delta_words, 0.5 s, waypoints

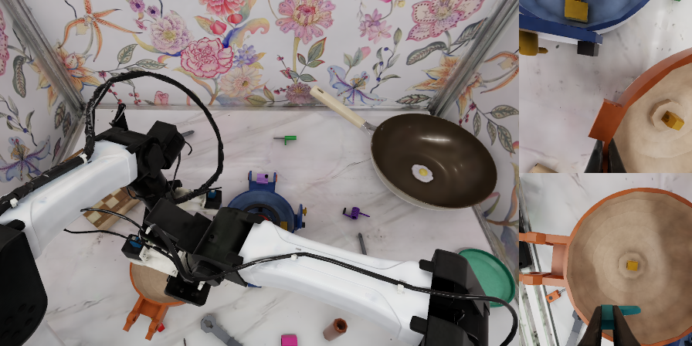R -129 571 167, -40 91 5, 22 4 97, 12. L -169 608 295, 14 99 -6, 8 -7 -99, 5. Camera 696, 1 81 58, 100 -1 0

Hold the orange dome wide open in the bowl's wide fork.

R left 27 down 21 away 8 tipnear 2 cw 1 tipleft 1 close 12 L left 6 down 1 away 6 tipaway 1 ccw 6 tipright 1 close 5
